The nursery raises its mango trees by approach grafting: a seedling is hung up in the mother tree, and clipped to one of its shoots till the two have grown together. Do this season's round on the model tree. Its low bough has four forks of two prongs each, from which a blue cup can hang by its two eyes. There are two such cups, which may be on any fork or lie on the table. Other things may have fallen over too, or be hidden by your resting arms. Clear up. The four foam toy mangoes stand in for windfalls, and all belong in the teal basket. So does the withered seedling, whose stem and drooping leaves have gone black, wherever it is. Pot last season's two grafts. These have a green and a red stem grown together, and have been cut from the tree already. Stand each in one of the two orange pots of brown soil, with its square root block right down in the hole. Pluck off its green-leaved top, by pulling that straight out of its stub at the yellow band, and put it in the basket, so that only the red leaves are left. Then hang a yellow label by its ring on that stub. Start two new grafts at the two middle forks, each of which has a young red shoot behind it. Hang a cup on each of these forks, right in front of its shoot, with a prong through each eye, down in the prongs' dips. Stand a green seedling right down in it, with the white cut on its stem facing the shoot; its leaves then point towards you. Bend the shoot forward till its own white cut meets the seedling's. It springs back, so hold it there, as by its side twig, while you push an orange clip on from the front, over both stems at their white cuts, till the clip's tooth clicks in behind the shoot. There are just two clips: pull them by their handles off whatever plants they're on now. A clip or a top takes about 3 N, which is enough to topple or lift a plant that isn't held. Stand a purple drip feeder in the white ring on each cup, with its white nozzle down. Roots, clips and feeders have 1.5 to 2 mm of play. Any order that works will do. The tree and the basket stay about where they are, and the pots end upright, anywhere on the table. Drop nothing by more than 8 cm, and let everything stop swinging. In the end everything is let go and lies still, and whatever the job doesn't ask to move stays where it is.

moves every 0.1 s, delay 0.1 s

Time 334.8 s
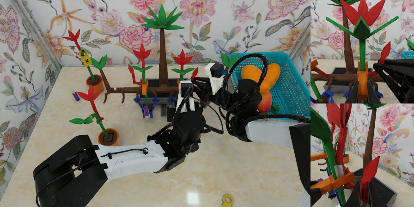C553 R525625368426499567567500574009 L517623353502508600600501498013

R503501492501498499492 L495488500503502495490
R501499491502498499492 L496489497503502496490
R502498491503498499492 L497489494502503496490
R502498491503498499492 L496489495502502497490
R502498491503498499492 L496489495502502497490
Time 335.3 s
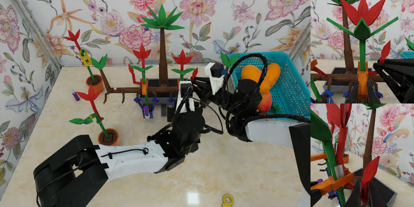C553 R525625368426499567567500574009 L517624353503508600600501497013

R502498491503498499492 L496487495502502497490
R502498491502498499492 L496486495502501497490
R499499495500497498492 L498489498502502498490
R497500500498495498492 L500491501501502499490
R497500500497495498492 L500491500
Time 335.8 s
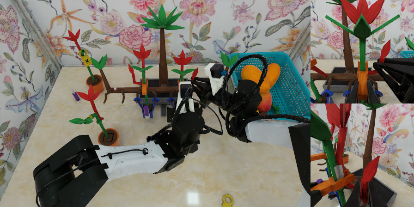C553 R525625368426499567567499574009 L517624353503508600600501497013

R497500500498495498492 L500490500
R497500499498496498492 L500490500
R497500499499496498492 L500491500
R497500499499496498492 L500490499
R497500499499496498492 L500491499
R497500499499496498492 L500491499
R497500499499496498492 L500490499
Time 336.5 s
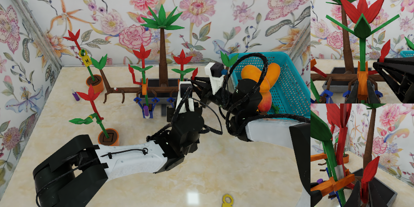C553 R525625368426500567567500574009 L517624353504508600600500496013

R497500498499496498492 L500491499
R497500498500497498492 L500491499
R498501498 L500490499
R498501497 L500490499
R498501497 L500491498
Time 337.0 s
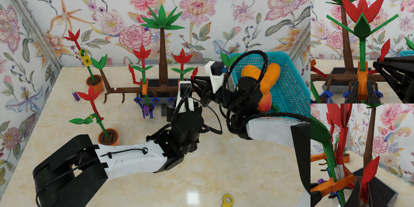C553 R525625368425501566566501575009 L517624354504508600600500496013

R498500498 L500490498
R499500499500500499492 L500490498
R500500500 L500490498
L500490498
L500490498
L500491498
L500491498
L500491498
L499491498
L500491498
L500491498
L500491498
L499491498
L499491498
L500492499
